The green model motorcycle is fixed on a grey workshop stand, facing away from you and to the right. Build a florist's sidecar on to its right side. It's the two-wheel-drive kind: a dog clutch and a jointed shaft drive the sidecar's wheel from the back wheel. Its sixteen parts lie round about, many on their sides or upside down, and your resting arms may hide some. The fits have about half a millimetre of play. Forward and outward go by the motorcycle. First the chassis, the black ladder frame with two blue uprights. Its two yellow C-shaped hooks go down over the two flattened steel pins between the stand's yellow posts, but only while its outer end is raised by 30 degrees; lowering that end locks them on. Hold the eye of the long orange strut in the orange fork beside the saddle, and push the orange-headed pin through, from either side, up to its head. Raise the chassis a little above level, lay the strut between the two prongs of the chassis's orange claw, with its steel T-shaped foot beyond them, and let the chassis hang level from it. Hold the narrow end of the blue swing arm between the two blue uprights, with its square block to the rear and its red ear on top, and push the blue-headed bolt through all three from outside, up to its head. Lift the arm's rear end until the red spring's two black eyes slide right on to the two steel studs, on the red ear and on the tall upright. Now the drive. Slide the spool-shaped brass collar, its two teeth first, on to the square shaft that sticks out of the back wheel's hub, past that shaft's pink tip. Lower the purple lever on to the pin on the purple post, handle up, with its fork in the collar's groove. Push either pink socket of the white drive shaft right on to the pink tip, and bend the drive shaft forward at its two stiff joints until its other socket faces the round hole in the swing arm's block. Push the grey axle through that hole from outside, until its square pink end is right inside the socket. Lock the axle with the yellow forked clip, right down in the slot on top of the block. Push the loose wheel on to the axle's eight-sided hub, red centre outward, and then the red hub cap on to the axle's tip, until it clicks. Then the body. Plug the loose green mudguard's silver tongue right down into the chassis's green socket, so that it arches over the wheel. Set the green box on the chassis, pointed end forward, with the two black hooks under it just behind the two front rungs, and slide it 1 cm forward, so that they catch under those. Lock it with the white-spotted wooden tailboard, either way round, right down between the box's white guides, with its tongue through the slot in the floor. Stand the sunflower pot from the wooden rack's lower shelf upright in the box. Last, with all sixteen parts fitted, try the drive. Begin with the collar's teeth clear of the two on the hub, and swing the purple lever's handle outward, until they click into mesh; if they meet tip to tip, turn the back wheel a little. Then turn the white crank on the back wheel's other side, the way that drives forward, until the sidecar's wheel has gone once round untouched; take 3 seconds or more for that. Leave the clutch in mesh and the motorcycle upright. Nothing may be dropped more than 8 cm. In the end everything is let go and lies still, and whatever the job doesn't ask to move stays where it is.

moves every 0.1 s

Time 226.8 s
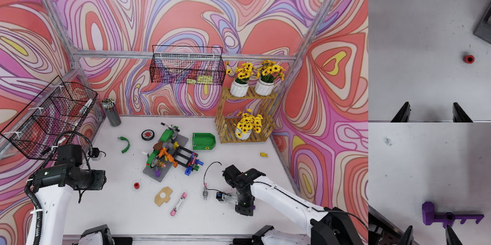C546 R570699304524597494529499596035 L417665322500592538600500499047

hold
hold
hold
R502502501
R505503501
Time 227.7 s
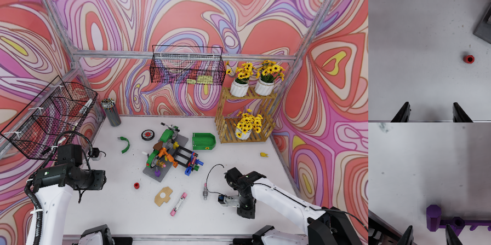C546 R573703302524597491530501595035 L417665322500592538600500499047

R499509509505499502500
R500510507504500501500
R500507507504500501500
R500506506503500501500
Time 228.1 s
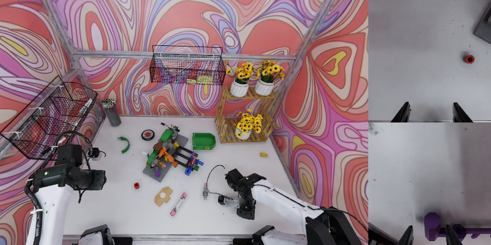C546 R573705302523597493530500595035 L417665322500592538600500499047

R501506504502500500500
R502507502
R501507502500500499500
R501505503
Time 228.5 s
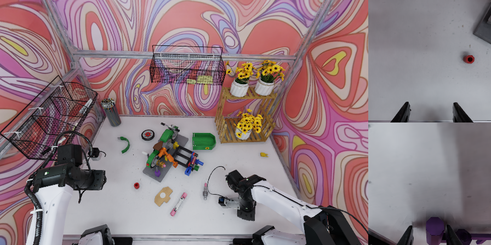C546 R574707301523597491530501595035 L417665322500592538600500499047

R500502505
R499501505
R499500505
R499500505
R499500505
R499500504
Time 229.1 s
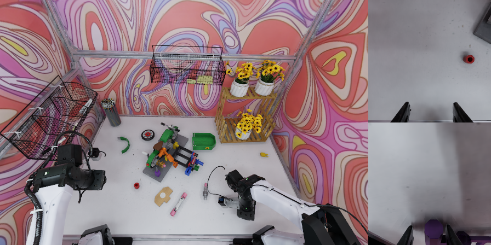C546 R574708302523597491530501595035 L417665322500592538600500499047

R500500503
R500500502
hold
hold
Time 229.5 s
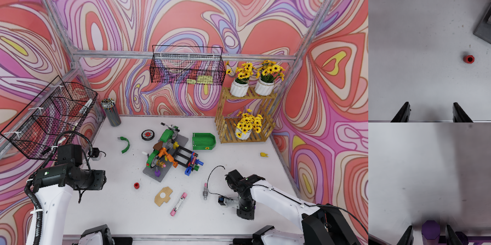C546 R574708303523597493530500595035 L417665322500592538600500499047

R501500500501500500465
R501500500500500500465
R500500500500500500485
R500500499500500500485
R500500500500500500485
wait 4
R501489497499501500490 L495501502502504501500
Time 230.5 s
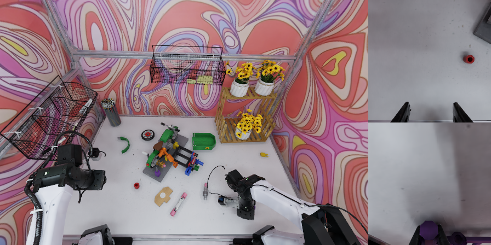C546 R574708303524597493530500595016 L417665322500592538600500499047

R502479494498502499490 L490503504503507501500
R493474500502502501490 L496508507507513500500
R482474507506503503490 L506514510510520499500
R476479509509502505490 L516517511512525499500
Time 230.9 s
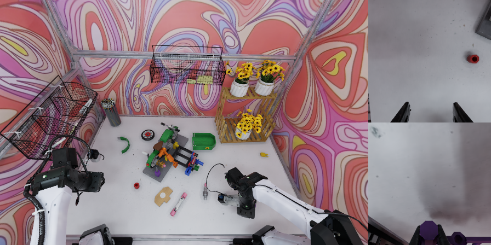C546 R572702304523597496530497595016 L415668322504591542600501490047

R473483508509501506490 L518514513514526499500
R467483509512503508490 L518510515516526499500
R461481512515504511490 L518509515516525499500
R465483512513505510490 L515506513513520499500
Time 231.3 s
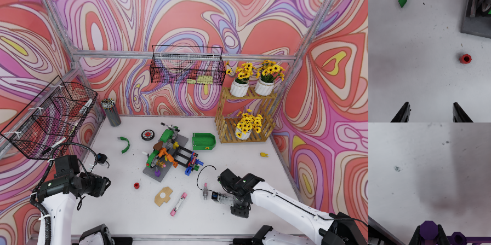C546 R564698305519598506528489595016 L419673324513586548596501471047

R463483515514507513490 L516504512513519499500
R458483517515507514490 L516505512513519499500
R458483517515506514490 L515505510512518499500
R455481520516506517490 L516506509512518499500
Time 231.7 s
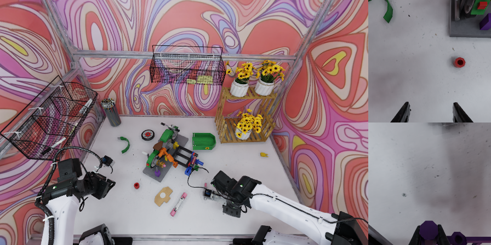C546 R553695308509598518532480593016 L424676326523581553589505454047

R453479522517507518490 L516505510513519499500
R456480521516506517490 L515505509512517498500
R452478523517506519490 L516505508512518498500
R450477524517506520490 L517505509513519498500
